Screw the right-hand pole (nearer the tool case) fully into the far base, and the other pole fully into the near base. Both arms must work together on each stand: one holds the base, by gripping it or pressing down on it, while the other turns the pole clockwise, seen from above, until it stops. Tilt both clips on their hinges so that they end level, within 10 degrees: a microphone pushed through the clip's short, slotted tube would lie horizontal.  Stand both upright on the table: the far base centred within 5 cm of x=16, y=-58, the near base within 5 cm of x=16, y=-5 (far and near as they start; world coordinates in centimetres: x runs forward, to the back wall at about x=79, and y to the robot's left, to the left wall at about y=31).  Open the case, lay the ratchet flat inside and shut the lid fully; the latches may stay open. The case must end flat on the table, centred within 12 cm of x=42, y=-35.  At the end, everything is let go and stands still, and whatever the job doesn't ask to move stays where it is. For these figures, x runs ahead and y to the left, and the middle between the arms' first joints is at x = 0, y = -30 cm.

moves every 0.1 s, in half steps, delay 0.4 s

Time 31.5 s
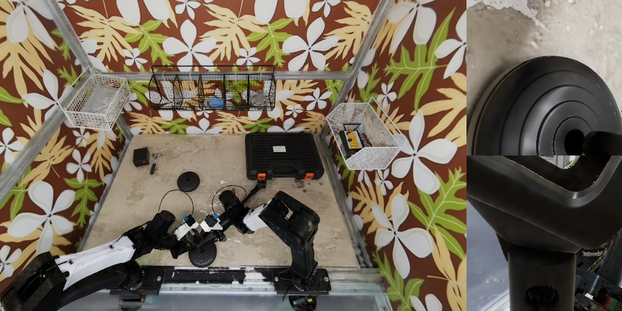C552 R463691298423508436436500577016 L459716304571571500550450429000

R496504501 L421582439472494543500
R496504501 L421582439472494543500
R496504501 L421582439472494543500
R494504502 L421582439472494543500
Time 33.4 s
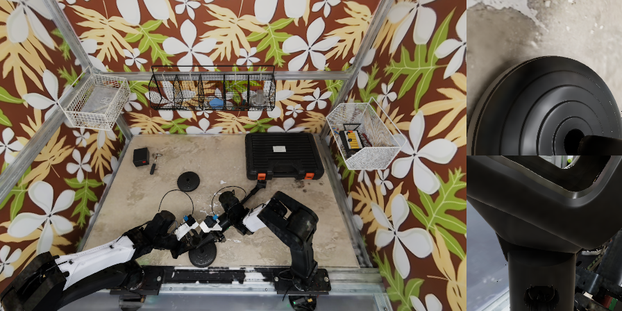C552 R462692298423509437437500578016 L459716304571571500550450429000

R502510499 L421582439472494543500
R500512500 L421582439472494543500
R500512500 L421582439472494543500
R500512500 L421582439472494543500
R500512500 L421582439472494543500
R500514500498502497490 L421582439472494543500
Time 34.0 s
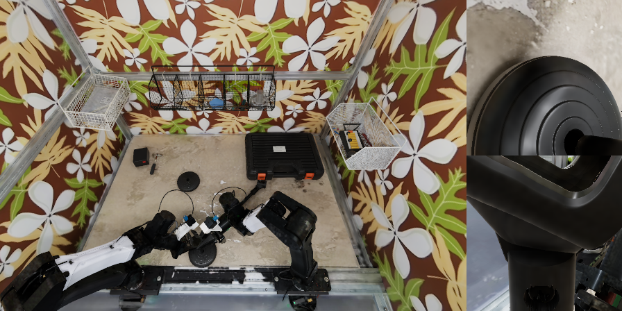C552 R462693298423509437437500578016 L459716304571571500550450429000

R501516502496504495490 L421582439472494543500
R503518500495504494490 L421582439472494543500
R503524500495504489490 L421582439472494543500
R503530500492504486490 L421582439472494543500
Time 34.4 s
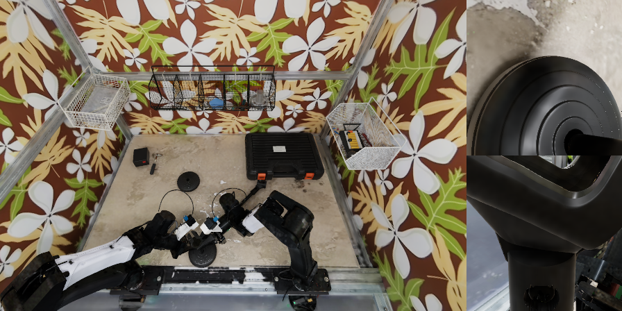C552 R462695298423509437437500578016 L459716304571571500550450429000

R500500500500500500490 L421582439472494543500
L421582439472494543500
L421582439472494543500
L421582439472494543500
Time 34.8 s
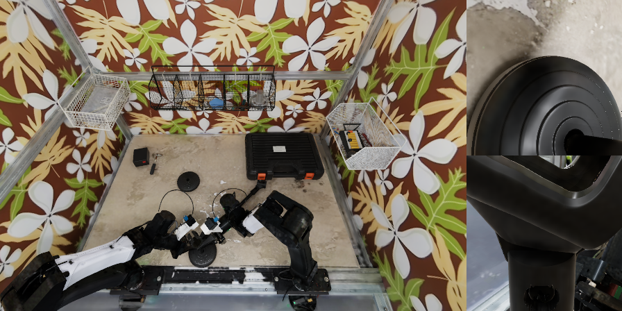C552 R462695298422509438438498578016 L459716304571571500550450429000

R501504502 L421582439472494543500
R503508500498502497490 L421582439472494543500
R506510501 L421582439472494543500
R507512500496502495490 L421582439472494543500
R507514500495504494490 L421582439472494543500
R509516499494504492490 L421582439472494543500
R509522499492506489490 L421582439472494543500
R507528500488510484490 L421582439472494543500
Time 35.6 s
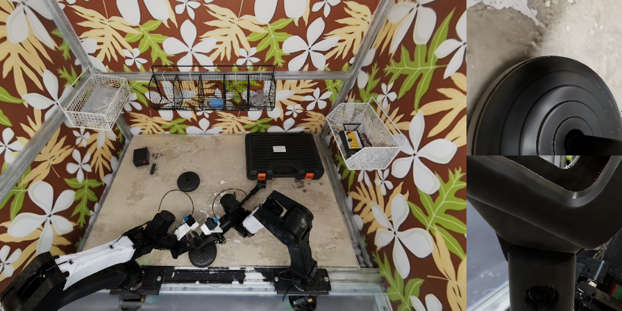C552 R462695298422509438438498578016 L459716304571571500550450429000

R506526498488508484490 L421582439472494543500
R508526497485506483490 L421582439472494543500
R509532496484508482490 L421582439472494543500
R509534496483508480490 L421582439472494543500
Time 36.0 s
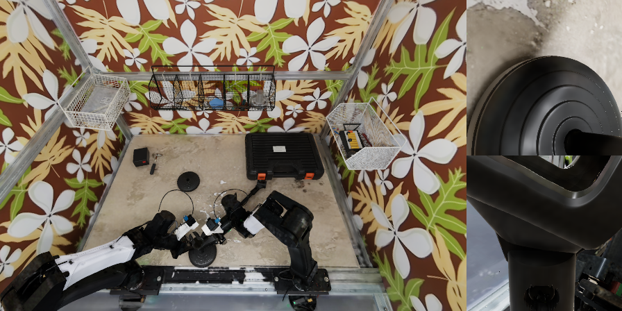C552 R463695298421509440439497579016 L459716304571571500550450429000

R509538496482510478490 L421582439472494543500
R509544496480510475490 L421582439472494543500
R500500500500500500490 L421582439472494543500
R500500500500500500490 L421582439472494543500
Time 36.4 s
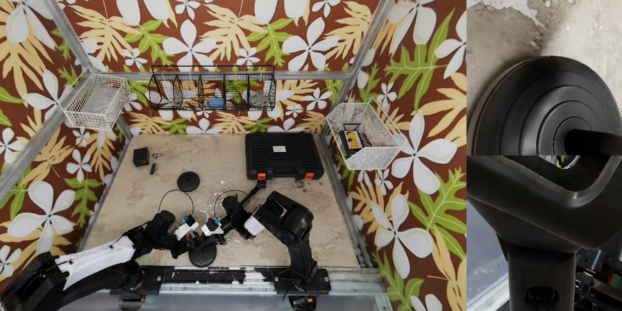C552 R462696298419510442442498581016 L459716304571571500550450429000

L421582439472494543500
L421582439472494543500
R502510499496500495490 L421582439472494543500
R503520500493502490490 L421582439472494543500
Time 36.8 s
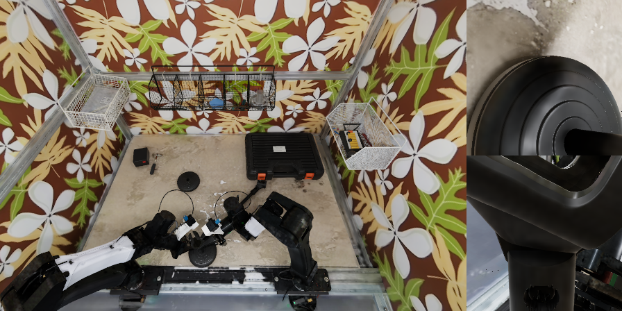C552 R462696298418510444444498583016 L459716304571571500550450429000

R503528500488504487490 L421582439472494543500
R506536501484504482490 L421582439472494543500
R506536501484504482490 L421582439472494543500
R506536501484504482490 L421582439472494543500
R506540501483514480490 L421582439472494543500
R506546501481522477490 L421582439472494543500
R509550499481536474490 L421582439472494543500
R510556500479544471490 L421582439472494543500
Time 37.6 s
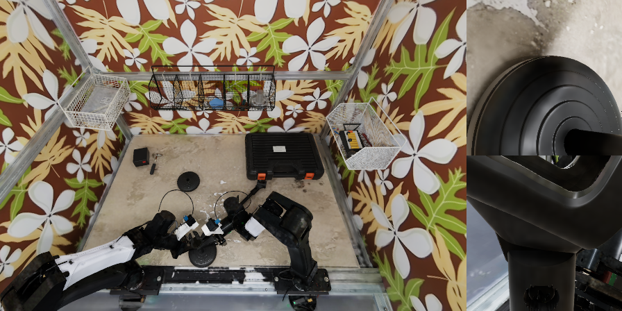C552 R462696299418510444444499583016 L459716304571571500550450429000

R510562500478552469490 L421582439472494543500
R511568502477556468490 L421582439472494543500
R512574503477556465490 L421582439472494543500
R514578502477556462490 L421582439472494543500
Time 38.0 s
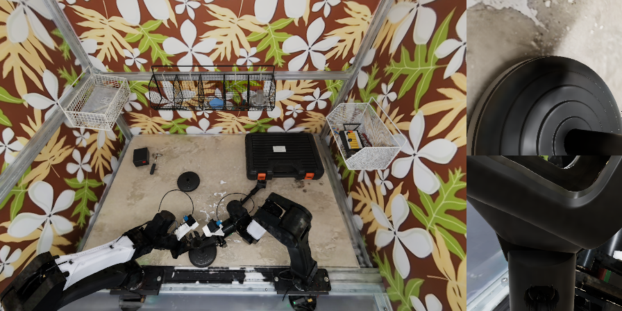C552 R462696299413509452452498588016 L459716304571571500550450429000

R518584502477556462490 L421582439472494543500
R521590502479556461490 L421582439472494543500
R523592501482554461490 L421582439472494543500
R526594501484554460490 L421582439472494543500
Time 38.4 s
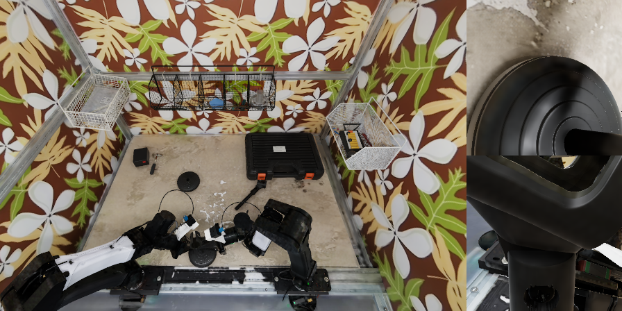C552 R462696299403509476476498597016 L459716304571571500550450429000

R528596502484554460490 L421582439472494543500
R530596503486554461490 L421582439472494543500
R528592505490554463490 L421582439472494543500
R528592505491552464490 L421582439472494543500
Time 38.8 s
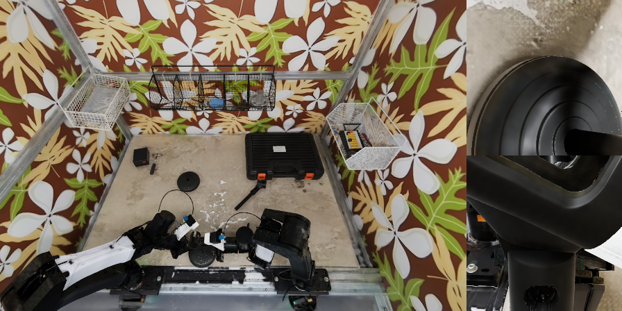C552 R462696300400509503503498600016 L459716304571571500550450429000

R528588505493552466490 L421582439472494543500
R530586503494552465490 L421582439472494543500
R527580503495552466490 L421582439472494543500
R525574504498552470490 L421582439472494543500
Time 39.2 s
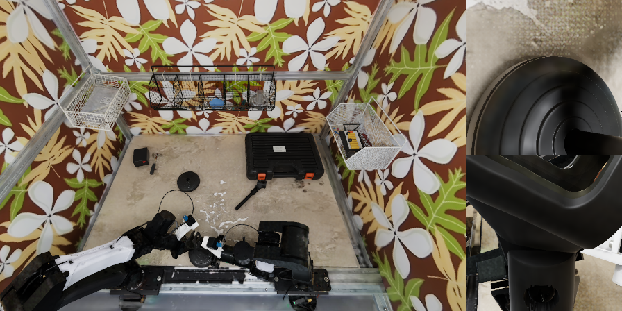C552 R462696301405510530530498595016 L459716304571571500550450429000

R524568502499550471490 L419582440472494543500
R524562502500550473490 L421582439472494543500
R520554500501550474490 L421582439472494543500
R519550499502550476490 L421582439472494543500
